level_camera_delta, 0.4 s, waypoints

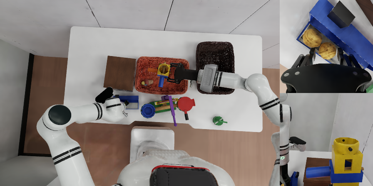R 118 697 150, -87 43 22, 18 -14 97, 44. L -104 926 -8, 0 100 0, 76 1 65, 44. Camera 955, -1 100 8, 100 1 0

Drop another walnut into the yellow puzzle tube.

R500500500500500500456 L500500500500500500456
